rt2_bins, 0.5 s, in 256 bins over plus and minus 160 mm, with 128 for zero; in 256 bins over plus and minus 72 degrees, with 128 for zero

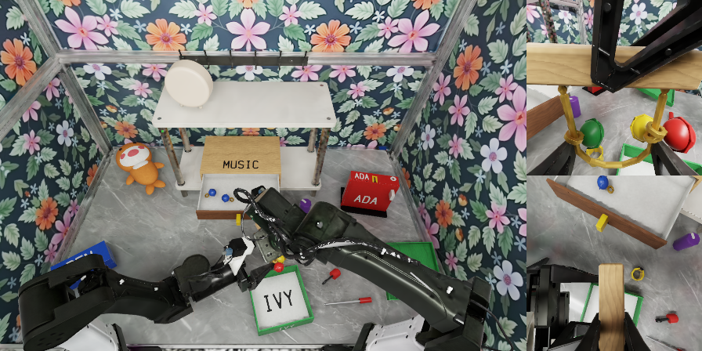R 215 -64 248, 46 25 -85, 48 -87 0, 20. L 210 -53 176, 48 -87 -4, -88 -48 0, 68. Camera -130 -44 883, 64 -1 -76, 0 -100 1

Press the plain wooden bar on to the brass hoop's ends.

0 127 124 152 126 129 128 255 128 128 127 128 128 128 100
